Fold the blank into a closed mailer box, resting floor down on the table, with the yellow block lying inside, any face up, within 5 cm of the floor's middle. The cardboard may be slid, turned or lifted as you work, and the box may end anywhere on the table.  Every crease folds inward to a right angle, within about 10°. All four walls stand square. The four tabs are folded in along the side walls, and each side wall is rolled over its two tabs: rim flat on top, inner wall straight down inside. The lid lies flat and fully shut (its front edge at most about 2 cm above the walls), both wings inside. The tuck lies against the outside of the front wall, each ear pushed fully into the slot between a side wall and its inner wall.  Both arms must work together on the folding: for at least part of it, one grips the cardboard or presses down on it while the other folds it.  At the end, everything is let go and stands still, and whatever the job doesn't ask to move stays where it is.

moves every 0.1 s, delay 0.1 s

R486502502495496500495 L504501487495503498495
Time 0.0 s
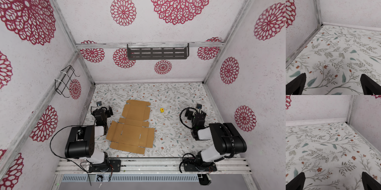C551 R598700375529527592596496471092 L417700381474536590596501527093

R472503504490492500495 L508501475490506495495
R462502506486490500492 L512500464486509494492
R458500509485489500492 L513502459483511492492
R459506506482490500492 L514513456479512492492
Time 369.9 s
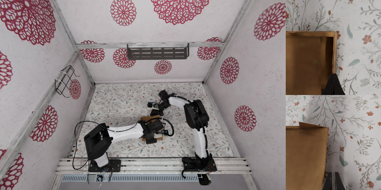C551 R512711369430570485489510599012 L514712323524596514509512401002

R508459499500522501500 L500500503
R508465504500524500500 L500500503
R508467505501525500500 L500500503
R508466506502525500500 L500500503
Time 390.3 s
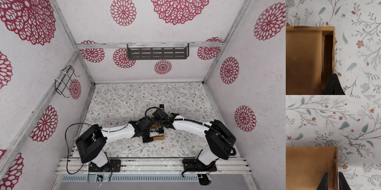C551 R530706355499584554600498505016 L514712323548587505506502400002

R504509501498501498494
R504509501498501498495
R504509501498501498495
R503509502498501498495
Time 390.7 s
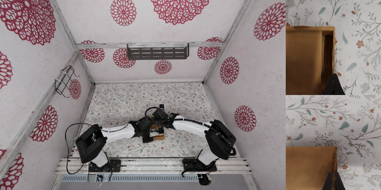C551 R530706355499584554600498505005 L514712323548587505506502400002

R503509502498500498500
R503509502
R503508502
R503508501
R503509501498501498506
R503509502
R503508502
R503509501498500498500
R503509501498500498500
R503508502
R503509501
R503508501
R503508501
R503509501
R503509501
R503508502
R503508502
R503509501498501498514
R503508501498501498514
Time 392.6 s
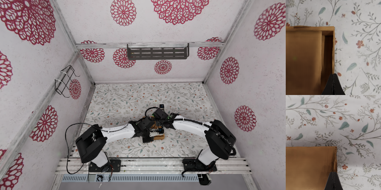C551 R530706355499584554600498505003 L514712323548587505506502400002

R503508501498501498510
R503506502
R503505502
R503506502
R503506502
R503507502
R503508501
R503508501
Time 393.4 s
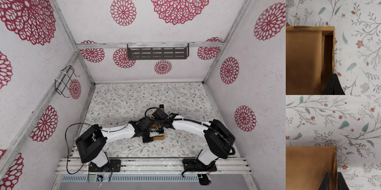C551 R530707355500584554600497505015 L514712323548587505506502400002

R503508501
R503507502
R503506502
R503506501
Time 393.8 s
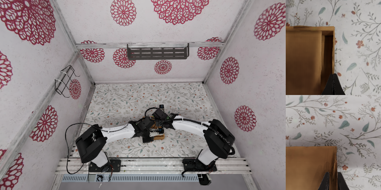C551 R530707355500584554600497504015 L514712323548587505506502400002

R503506501
R503506501
R503506501
R503506501
R503505501
R502503501
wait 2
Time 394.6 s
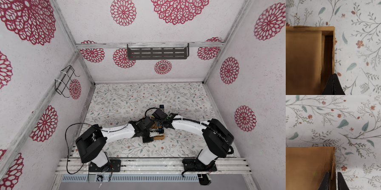C551 R531709356501585553600496504015 L514712323548587505506502400002

hold
R500500500
R500498500
R500497500
R500496500
R500496500500500500495
R500496500500500500495
R500496500500500500494
R500496500500500500495
R500496500500500500495
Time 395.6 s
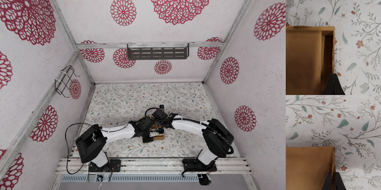C551 R531709356501585553600496504007 L514712323548587504506502400002

R500496500500500500495
R499496501
R499496500
R499496500
R499496501500499501506
R499496501
R499496500
R499496500
R499496500
R499496501
R499496500
R499496500
R499496500
R499496500
R499496500
R499496500
R499496500
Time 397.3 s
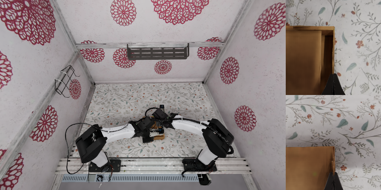C551 R532709356501585552600496503002 L514712323548587504506502400002

R499496500
R498497500
R499499501498500500500
R499501502496500500500
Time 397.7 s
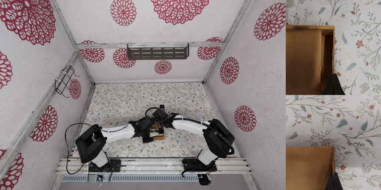C551 R532708355501585552600496504002 L514712323549587504506502400002

R499501504494500500500
R498502505492500499500
R497503507489500499500
R497504508488501499500
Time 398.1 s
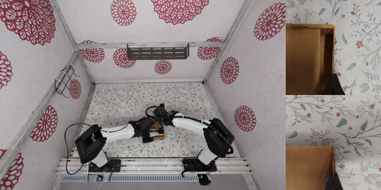C551 R532707356501588547600496505002 L515712323549587505506503400002

R497504507487501500500
R497505507487501500500
R498507507487501499500
R498508507486501499500
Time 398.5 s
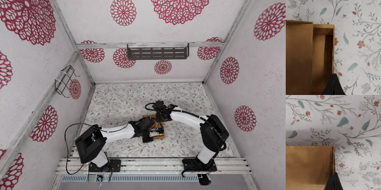C551 R532706358502594535600496506002 L514712323549587506506503400002

R498508507486501499500
R498509507486501499500
R498509507486501499500
R498510507486501499500
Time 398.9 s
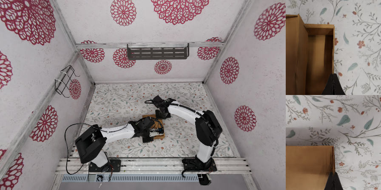C551 R532705360503598521600496506002 L514712323549587506506503400002

R498510507486501499500
R498511507487501499500
R498511507487501499500
R498511507486501499500
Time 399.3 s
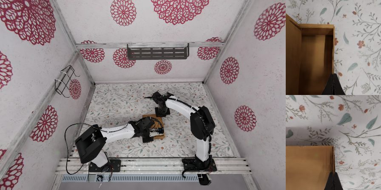C551 R531705362504600508600496506002 L514712323549587506506503400002

R497511507487501499500
R498512507488501499500
R498512506490501499500
R498512505491501499500
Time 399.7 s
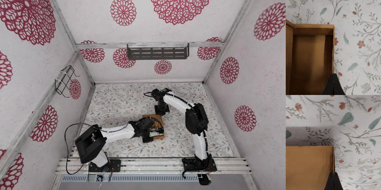C551 R531706364505600495600496507002 L514712323549587506506503400002

R498512504494501500500
R498512503496501500500
R498512502
R497512503
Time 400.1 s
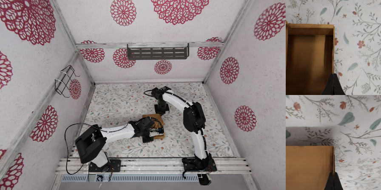C551 R531706365505599491600496507002 L514712323549587506506503400002

R497512503
R497512503
R497512503
R497512504
R497512504
R497512503
R497513504
R497513504
R497512504
R497514504
R497516504
R497518504
R498520504
R498519503
R498519503
R498519503
R498519503
R498519503
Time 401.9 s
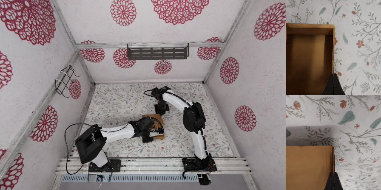C551 R531706364504599490600496507002 L514712323549587505506502400002

R498518503
R498513503
R500509503 L502499502
R500509503 L502499502
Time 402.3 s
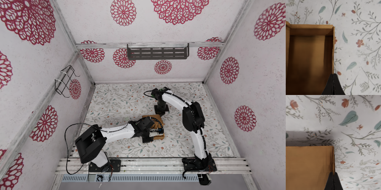C551 R531708364504599488600497506002 L514712323548588505506502400002

R500509503 L502499502
R500509503 L502499501
R500509503 L502499502
R500508503 L502499502
R500508503 L502499502
R500508503 L502499502
R500508503 L502499501
R500508503 L502499502
R500508503501500499518 L501499501
R500508503501500499518 L500500500500500500500
R501501501499500499512
R503488496497500498500 L499501504
R504478495497500498500 L499500505503498501500
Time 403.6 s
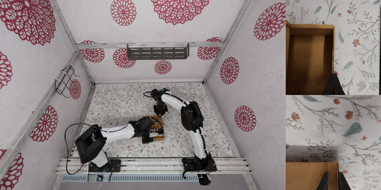C551 R530712368503600492600497506019 L514712321549587501504499400002

R504474495497499498500 L499500506503498501500
R506477491496499498500 L499500506503498501500
R508483487500499498500 L500500506503498501500
R508487485505499498500 L500500507503498501500
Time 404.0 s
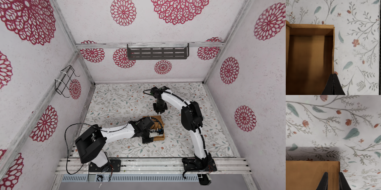C551 R529709370502600495600498506019 L514712321549587501504499400002

R507487485511499498500 L500500507503498501500
R502477491517499501500 L500500507503498501500
R497470497521500503500 L500500507503498501500
R495472498522500503500 L500500507504498501500
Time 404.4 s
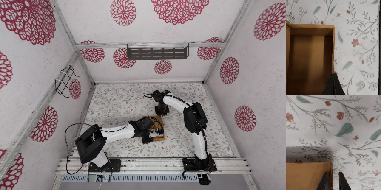C551 R532712367505600502600495507019 L514712321549587501504499400002

R496476499522500503500 L500500507503498501500
R496479500522500503500 L500500507503498501500
R496478501522501503500 L500500507503498501500
R496476502522501504500 L500500507504498501500
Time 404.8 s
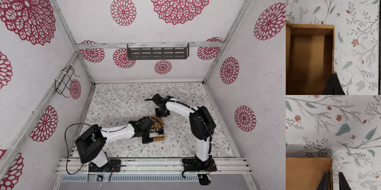C551 R533711366504598521600494507019 L514712321549587501504499400002

R495476503523501504500 L500500507504498501500
R496476502523501504500 L500500507503498501500
R495478503518501504500 L499500507503498501500
R495480504512501503500 L499500507503498501500
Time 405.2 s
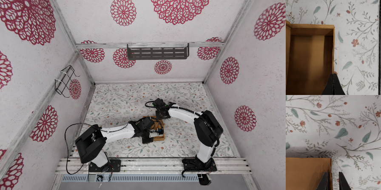C551 R533710365503592538600494507019 L514712321549587501504499400002

R495481504508501503500 L499500507503498501500
R497485500505501502500 L499500507503498501500
R499488497503501502500 L499500507503498501500
R499489495 L499500507503498501500
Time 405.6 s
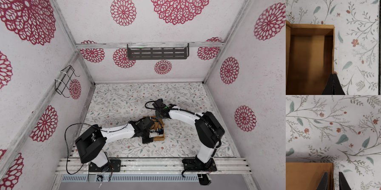C551 R532709368502589545600495506019 L514712321549587501504499400002

R499489495 L499500507503498501500
R499488494 L499500507503498501500
R499487494 L499500506503498501500
R500487494 L499500506503498501500
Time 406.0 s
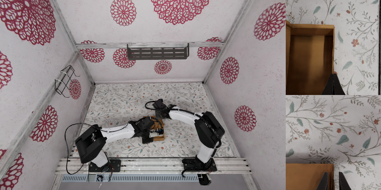C551 R532710368502589546600495506019 L514712321549587501504499400002

R500487494 L499500506503498501500
R500487494 L499500506503498501500
R500487494 L499500506503498501500
R500487494 L500500505503498501500
R500487493 L500500505503498501500
R500487494 L500500505503498501500
R500490494 L500500505
R501494495 L499500505
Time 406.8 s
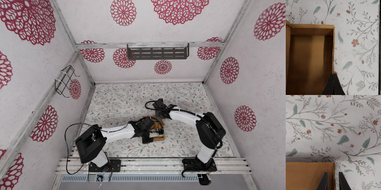C551 R531708367501588547600497505019 L514712321548587501504499400002

R502495495 L499500505
R502495495 L499500505
R501495495 L499500505
R501495495 L499500505
R502495495 L499500505
R502495496 L499500505
R501495496 L499500504
R501495495 L500500504
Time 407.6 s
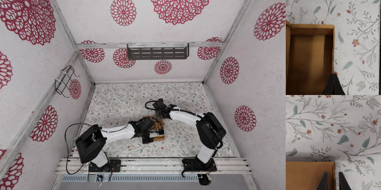C551 R531708367501588547600497505019 L514712321548588502504500400002

R501495495 L500500503
R501495496 L500500502
R502495495 L500500502
R502495496 L500500502
R501495495 L500500502
R501495496 L500500502
R501495495 L500500502
R501495496 L500500502
R502495496 L500500502
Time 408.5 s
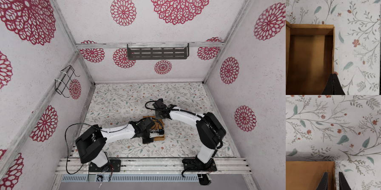C551 R531708367501588547600497505019 L514712321548588503504501400002

R501495496
R501495495
R502495496
R501495496
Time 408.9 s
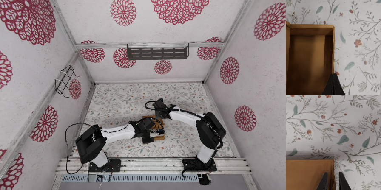C551 R531708367501588547600497505019 L514712322547588504505502400002

R502495495
R502495496
R501496495
R501497495
R502497495499500499495
R501497495499500499495
R502497495499500499492
R502497495499500499493
R502497495499499499495
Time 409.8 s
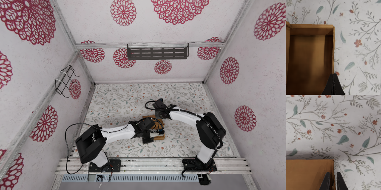C551 R531708367501588547600497505011 L514712322547588504505502400002

R502497495499499499495
R501497495499499499495
R501497495
R501497495
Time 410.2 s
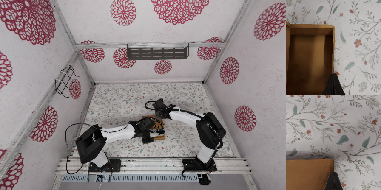C551 R531708367501588547600496505002 L514712322547588504505502400002

R501497495
R501497495
R501497495499499499506
R501497495
R501497495
R501498495
R501498495
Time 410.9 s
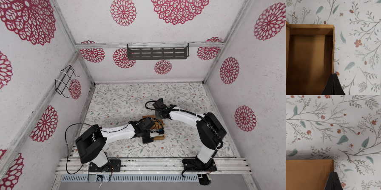C551 R531707367501588547600497504002 L514712322547588504505502400002

R501499495
R501498495
R501499495
R501500496
R501500496
R501500496
R501501496
R501501496
R501500496
R501500496
R501501499496499499500
R501501502494499499500
R500502504491499499500
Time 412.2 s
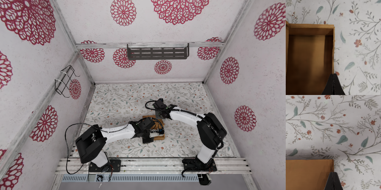C551 R531707367501588548600496504002 L514712322548588504505502400002

R498504504489498499500
R498510505486498498500
R498512506485498499500
R498512506484498499500
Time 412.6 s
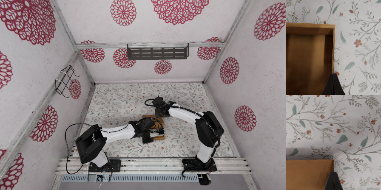C551 R531706368502592540600495504002 L514713322548588504505502400002

R498511506484498499500
R499510506484498499500
R499511506484498500500
R499511506484498500500
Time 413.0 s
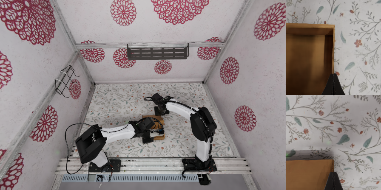C551 R531708370504596527600494505002 L514712322548588504505502400002

R499512506484498500500
R499511505485498500500
R499510504486499500500
R500508503490499501500
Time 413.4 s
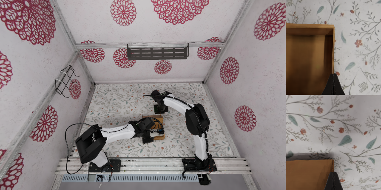C551 R530710372505599514600494506002 L514712322548588504506502400002

R500506502493499501500
R500506501495499501500
R499505502496499501500
R500506502496499501500
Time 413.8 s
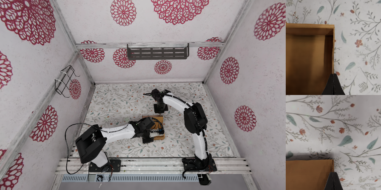C551 R530710373505599510600494506002 L514713322548588504506502400002

R500507502496499501500
R500508502496499501500
R500507502497499501500
R500507502497499501500
R500508502497499501500
R500508502496499501500
R500508502496499501500
R500507502497499501500
R500507502497499501522 L500500499499501500514
R500508502497499501522 L500500499499501500514
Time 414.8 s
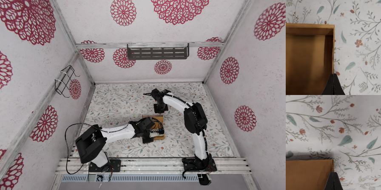C551 R530710372505599510600495507005 L514713322547588504505502400004

R500507502497499501514 L500500500499500499510
R500507503497500501500 L503496501
R500507502497500501500 L505494503500498497500
R500507503497501501500 L506492504500497496500
